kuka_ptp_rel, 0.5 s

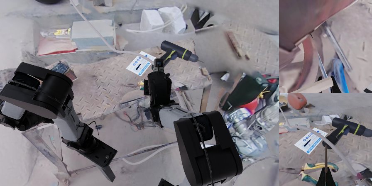R joints 46 98 44 28 16 7, 350 100 107, 79 44 -43, 49 -87 1, 3. L joints 108 87 32 -38 43 84, 51 416 16, 65 18 -73, 38 -92 11, 16. Camera -104 -88 771, 45 27 -85, 51 -86 0

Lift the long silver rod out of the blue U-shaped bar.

R: GRIP(0.0)
L: PTP_REL {A1 0.02, A2 1.29, A3 -0.03, A4 1.14, A5 0.16, A6 0.22}
L: GRIP(10.6)
